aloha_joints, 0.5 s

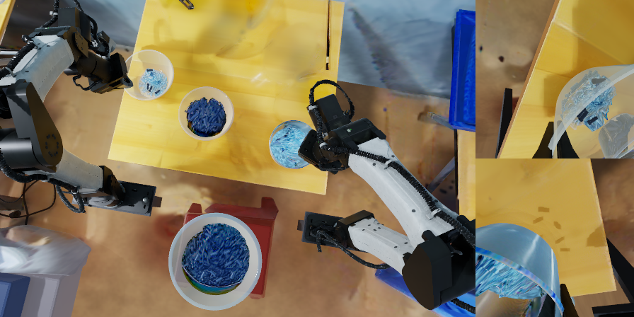R joints 32 77 46 -56 -3 53, 178 -189 58, 3 8 -100, -36 -93 -8, 5. L joints 14 96 59 -50 21 -11, 298 324 48, 13 -34 -93, 40 -84 36, 4. Camera 2 -9 849, 17 1 -98, 16 -99 2
[0.249, 1.681, 1.035, -0.879, 0.369, -0.199, 0.04, 0.555, 1.339, 0.799, -0.970, -0.056, 0.929, 0.06]

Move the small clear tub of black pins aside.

[0.256, 1.687, 1.014, -0.846, 0.375, -0.182, 0.39, 0.543, 1.362, 0.769, -0.911, -0.057, 0.908, 0.40]
